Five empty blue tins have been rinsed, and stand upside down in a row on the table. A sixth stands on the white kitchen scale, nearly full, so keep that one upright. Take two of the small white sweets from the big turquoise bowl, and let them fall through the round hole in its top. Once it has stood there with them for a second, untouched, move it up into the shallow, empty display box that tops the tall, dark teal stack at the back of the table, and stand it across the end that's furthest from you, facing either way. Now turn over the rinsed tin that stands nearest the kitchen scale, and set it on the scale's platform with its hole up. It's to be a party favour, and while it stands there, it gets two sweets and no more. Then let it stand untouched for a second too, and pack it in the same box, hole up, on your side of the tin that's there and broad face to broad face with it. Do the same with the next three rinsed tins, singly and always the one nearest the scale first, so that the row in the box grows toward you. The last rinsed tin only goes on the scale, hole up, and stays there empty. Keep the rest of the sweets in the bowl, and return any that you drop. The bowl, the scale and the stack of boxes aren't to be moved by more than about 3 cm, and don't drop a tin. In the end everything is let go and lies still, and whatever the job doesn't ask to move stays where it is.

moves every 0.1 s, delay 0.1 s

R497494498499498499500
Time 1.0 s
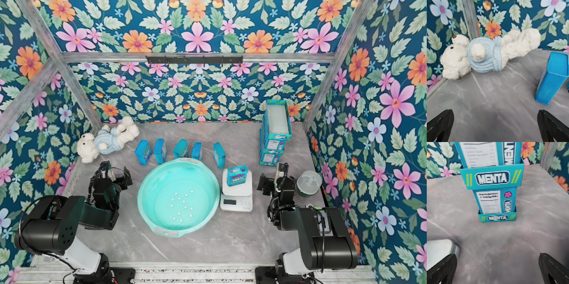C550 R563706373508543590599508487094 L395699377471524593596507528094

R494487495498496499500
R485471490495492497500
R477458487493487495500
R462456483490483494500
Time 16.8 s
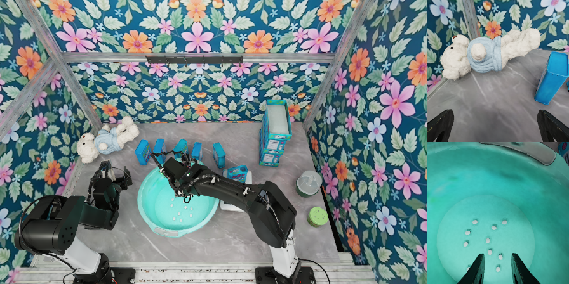C550 R473700355489590542599505516031 L395699377471524593596507528094

R493535492497506495500
R491537493498506495500
R492535493498505495500
R495531494499504496500
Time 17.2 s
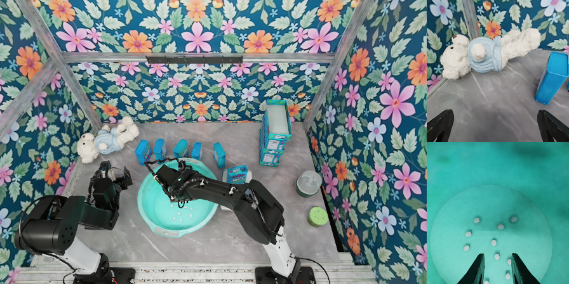C550 R470710353492592538599503512031 L395699377471524593596507528094

R498525497500504497500
R499523498500503497500
R501525496500503496500
R503526494499502495500
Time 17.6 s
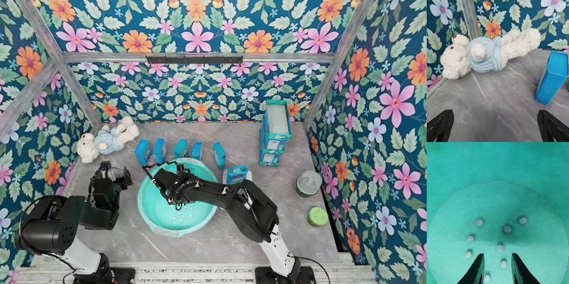C550 R467714354492592538599505510031 L395699377471524593596507528094

R504525493499502494500
R506522493499502494500
R507524492498502494500
R508524493499501494500
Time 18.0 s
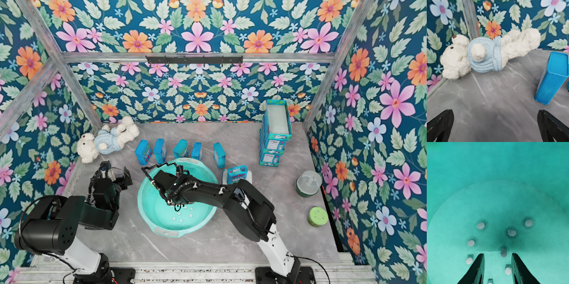C550 R466717354491592538599505509031 L395699377471524593596507528094

R508526492499501494500
R509525492498501493500
R510522492498501493500
R510519492498501493500
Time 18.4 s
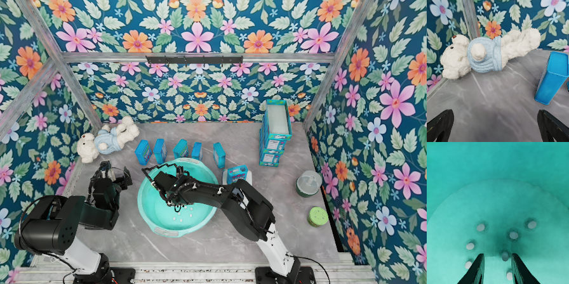C550 R466719354491592538599506509031 L395699377471524593596507528094

R509517492499501494500
R509517492499501494500
R509517492498501493500
R509515492499501494500
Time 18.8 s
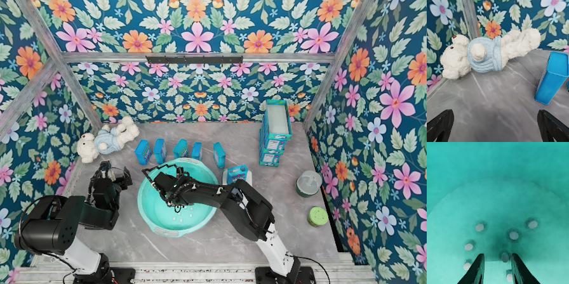C550 R466720354492592538599505509031 L395699377471524593596507528094

R508511495499501495500
R507504497500501496500
R504500500
R502499501
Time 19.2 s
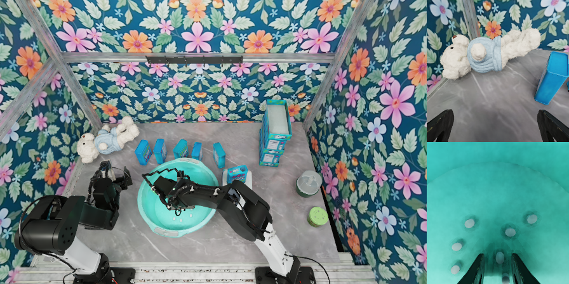C550 R468723352496593537600501508031 L395699377471524593596507528094

hold
hold
R498499501
R498498501
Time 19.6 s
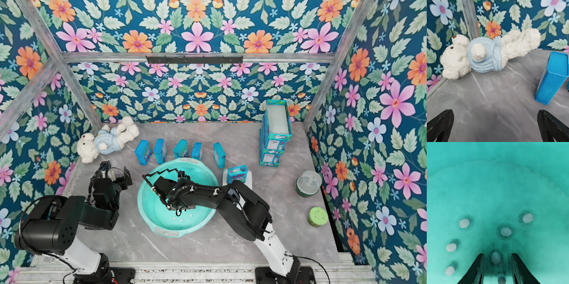C550 R469724352498593537600499508031 L395699377471524593596507528094

R497498501
R497498501
R498498501
R499499500
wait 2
R499500500500500501474
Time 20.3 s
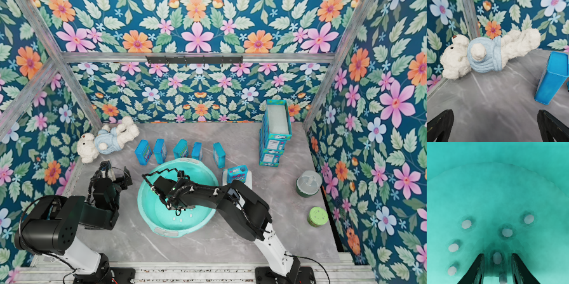C550 R468723352497593537600500508031 L395699377471524593596507528094

R499500500500500501474
R499500500500500501487
hold
R500494500
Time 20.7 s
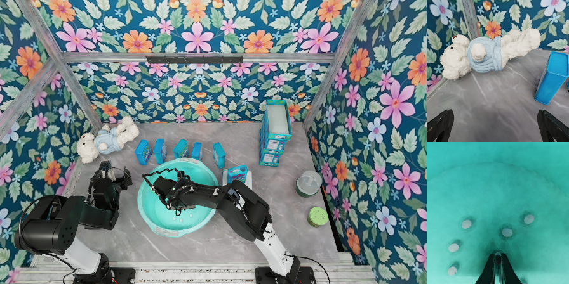C550 R468723352497593537600500508008 L395699377471524593596507528094

R501489500501499501500
R509472503503498501500
R516455507505496501500
R528437511507495502500
R536426514508494502500
R547428519509494501500
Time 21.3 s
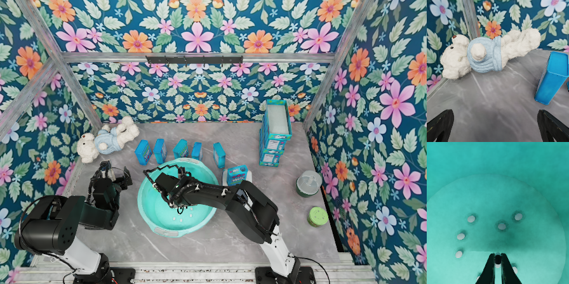C550 R471713353493591540599502512008 L395699377471524593596507528094

R553436519508493499500
R558447517507492497500
R559452516506491497500
R554461513505491497500
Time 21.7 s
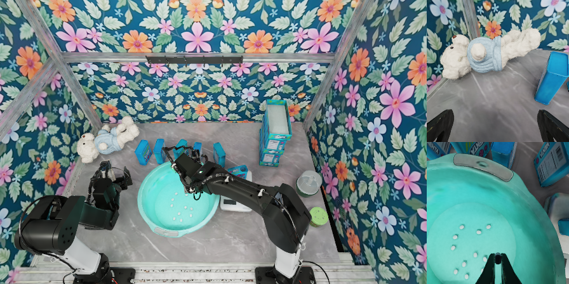C550 R486692360490587549599503515008 L395699377471524593596507528094

R547468511504491498500
R541474508504490499500
R528484503502491499500
R529486504502492500500
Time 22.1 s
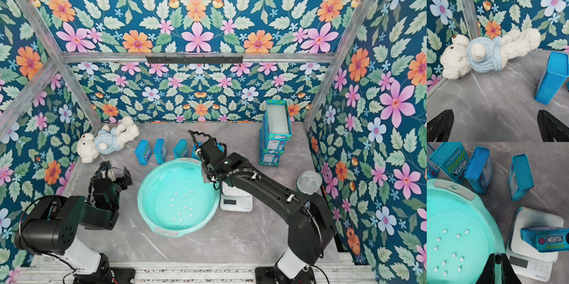C550 R501682365489584553598501519008 L395699377471524593596507528094

R531486507503492501500
R539485510504492501500
R529484509505493502500
R525487510506492503500
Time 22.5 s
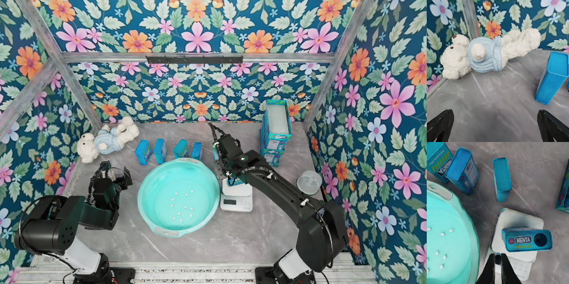C550 R513680368489584553598499522008 L395699377471524593596507528094

R525492511506491504500
R529496511506491504500
R523493510506493503500
R512495508507492504500
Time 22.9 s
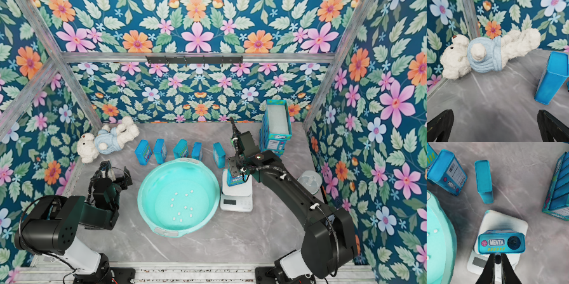C550 R524681371488583554597498524008 L395699377471524593596507528094

R506498507507492504500
R506502506506493504500
R508500507506495503500
R504496507507495503500
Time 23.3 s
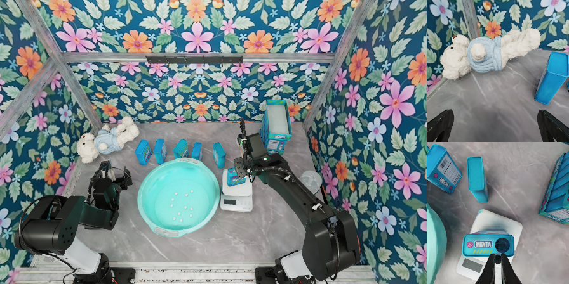C550 R528684372485583554596499528008 L395699377471524593596507528094

R501493506507496504500
R500494505506496504500
R500495504506497504500
R499497503505497503500
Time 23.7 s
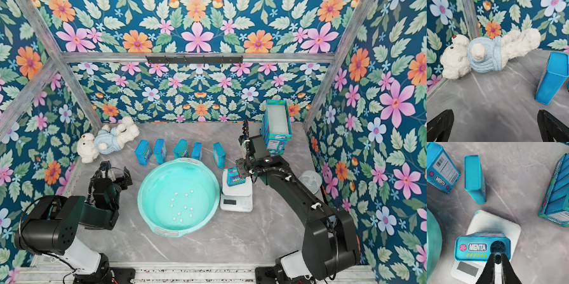C550 R529686373484582555595499530008 L395699377471524593596507528094

R499498502505498503500
R499495503505498503500
R499493503505498503500
R499491503505498503500
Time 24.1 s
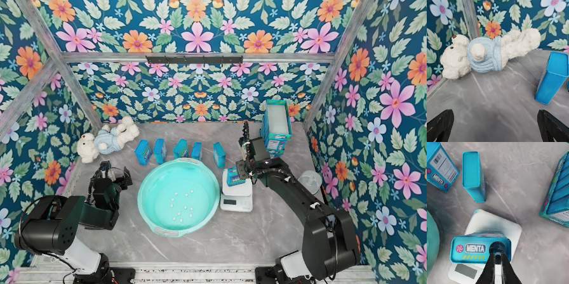C550 R529689373484582555595499530008 L395699377471524593596507528094

R499491503504498503500
R499491502504498503500
R499492502504498502500
R499493501503499502500
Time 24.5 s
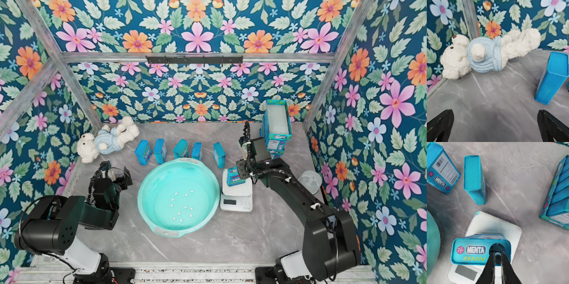C550 R529688374482580557595499531008 L395699377471524593596507528094

R499497501
hold
hold
hold
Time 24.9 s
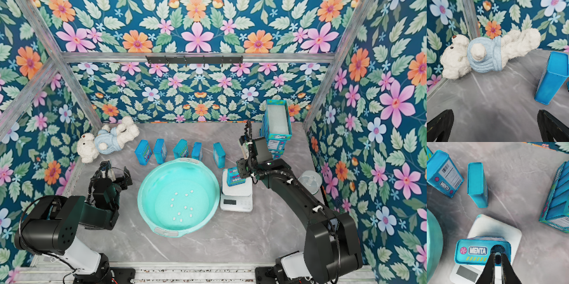C550 R529686374480578559595500532008 L395699377471524593596507528094

hold
R501501500499500500516
R501501500499500500516
R501501499499500500512
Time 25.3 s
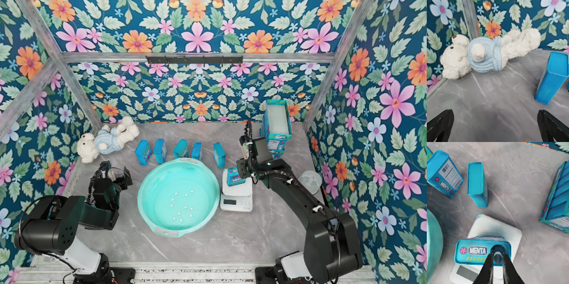C550 R529686374480578559595500532017 L395699377471524593596507528094

hold
R499497499
R500494499
R498489497503500500500
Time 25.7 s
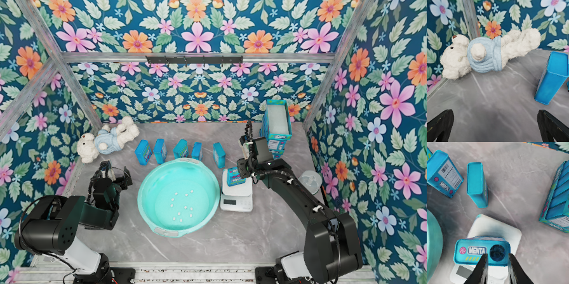C550 R529686374480579559595500532023 L395699377471524593596507528094

R496484495506500501500
R494482492513501504540
R493485489518502505540
R492491487522504507540
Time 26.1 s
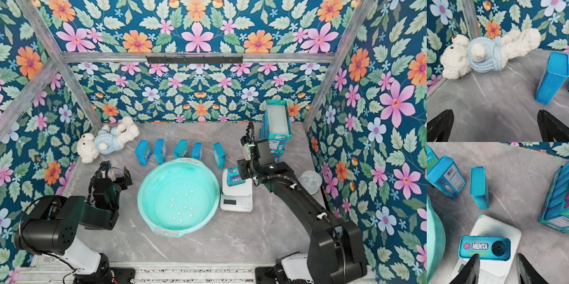C550 R529684371478575563595500532052 L395699377471524593596507528094

R491491492525505508531
R492492499526506509521
R492492505525507509507
R494487510520506508500
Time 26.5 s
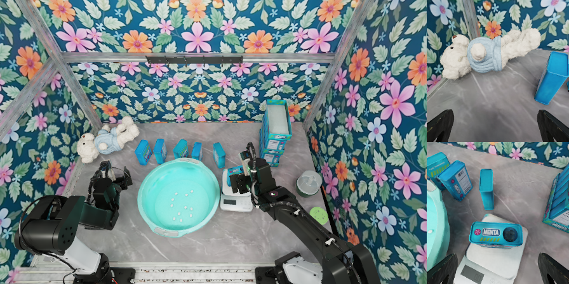C550 R527688364476562575595499532092 L395699377471524593596507528094

R496487512516506507500
R497486513513505506500
R496492510510504505500
R496498508507503504500
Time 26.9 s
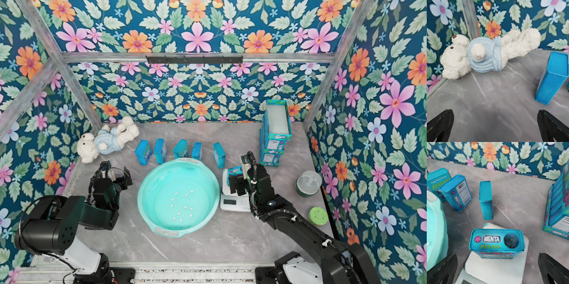C550 R526687366476551583596499529092 L395699377471524593596507528094

R497500507505503503500
R498502506504503502500
R499502507503503502500
R499503506503502502500
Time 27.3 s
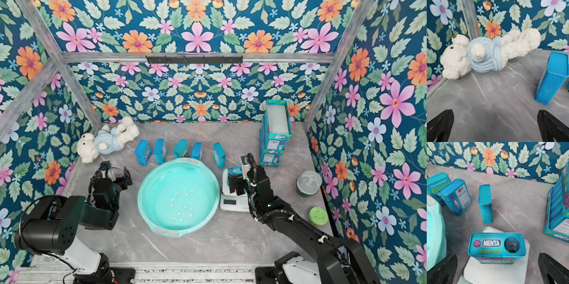C550 R526688367476547585596499528092 L395699377471524593596507528094

R499502505502502502500
R500501504502502502500
R499499503
R499499503
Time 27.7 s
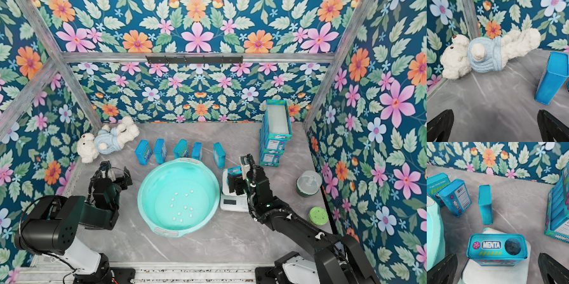C550 R525689368476546585596499528093 L395699377471524593596507528094

R499500502
R499500502
hold
hold
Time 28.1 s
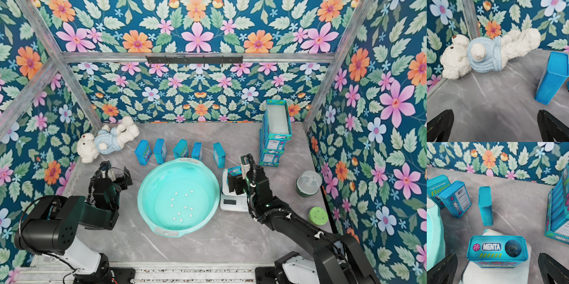C550 R525689368476545586596500527093 L395699377471524593596507528094

hold
hold
hold
hold
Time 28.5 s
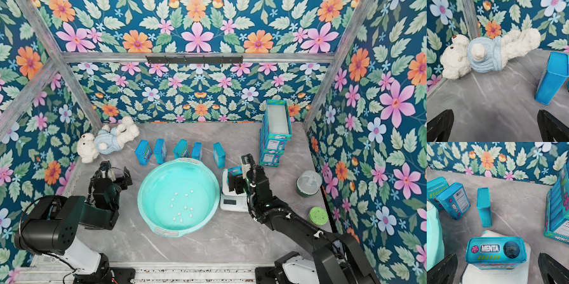C550 R525689369477545586597500526093 L395699377471524593596507528094

hold
R497504499
R496507500
R496514505
R497518512
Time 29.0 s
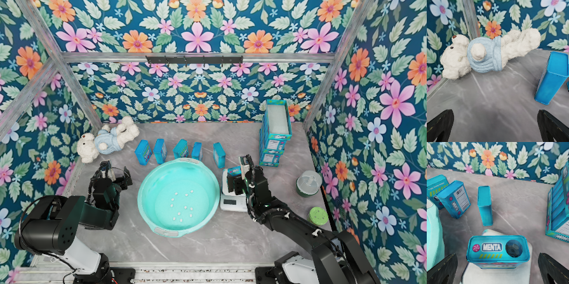C550 R525691369477546586596500526093 L395699377471524593596507528094

R497519515
R497515515
R497506512504500502500
R498499510504500502500
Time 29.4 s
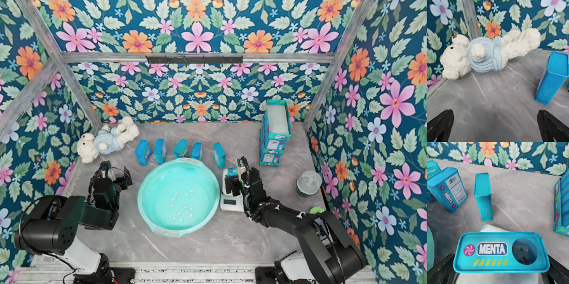C550 R523700372477549584596499526093 L395699377471524593596507528094

R499495507504500502479
R500495505503500501479
R501496503502500501488
R501496503501499501493
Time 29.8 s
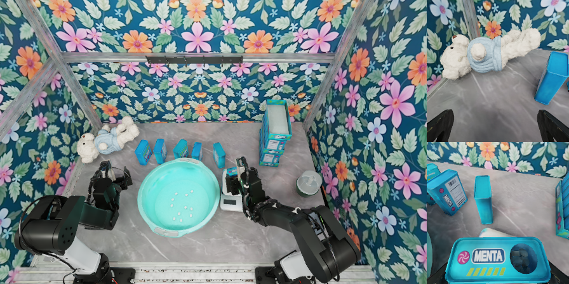C550 R523700373477546586597500526079 L395699377471524593596507528094

R500492503501500501493
R498487503501500501493
R496474508501502500490
R494460512501504501490
R494440520502506501490
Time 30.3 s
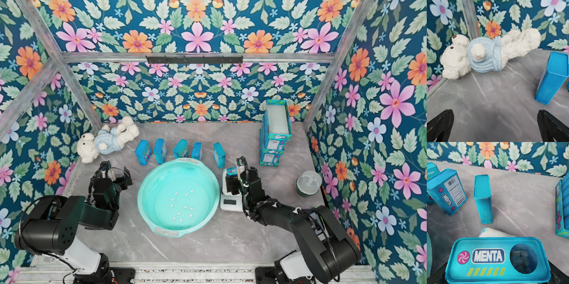C550 R523699373478548585597499525079 L395699377471524593596507528094

R493425524504508502490
R499420526504509501490
R506423524502510501490
R516429522500510500490
